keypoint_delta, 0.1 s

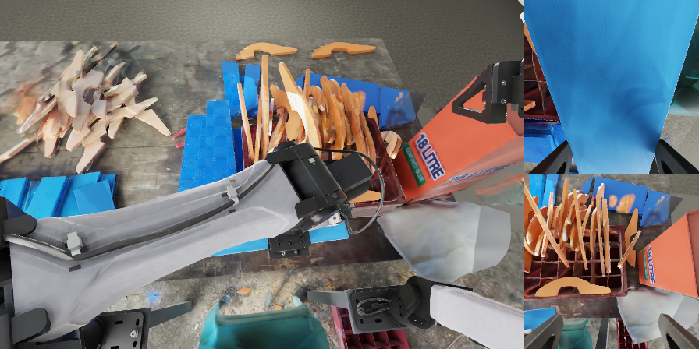R 341 245 236, -3 87 50, 100 0 6, 92. L 59 467 107, 1 100 5, 15 5 -99, 75. Camera 688, 5 90 43, 100 -5 0

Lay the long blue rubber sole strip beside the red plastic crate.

L561558499518496540532502460
